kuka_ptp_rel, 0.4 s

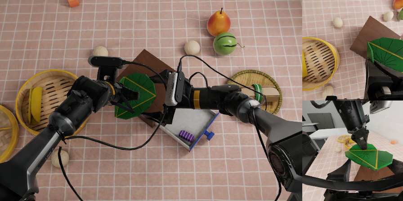R joints 21 109 -59 -79 -55 46, 348 16 155, 20 93 -32, 98 -22 -1, 97. L joints -31 97 -76 5 47 -23, 367 94 153, 39 -16 -91, -20 -98 9, 4. Camera 16 7 941, 38 0 -93, -5 -100 -2

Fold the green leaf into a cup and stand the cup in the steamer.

R: PTP_REL {A1 0.12, A2 0.11, A3 -0.15, A4 -0.12, A5 0.26, A6 0.00}
R: GRIP(98.1)
L: PTP_REL {A1 0.03, A2 -0.02, A3 -0.03, A4 -0.02, A5 0.05, A6 0.05}
L: GRIP(0.4)
